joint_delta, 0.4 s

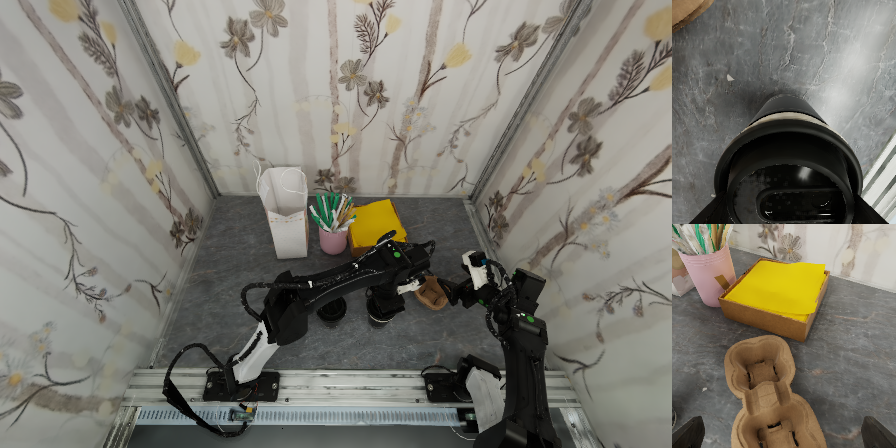R joints -26 42 32 -30 -49 -32, 253 -285 191, 78 45 -43, 50 -87 -1, 93. L joints -64 124 120 -82 2 6, 190 -84 137, 1 -6 -100, -94 -35 1, 71. Camera -128 56 883, 63 -1 -78, 0 -100 1

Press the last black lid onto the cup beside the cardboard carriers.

R500500500500500500501 L499492494504498500497
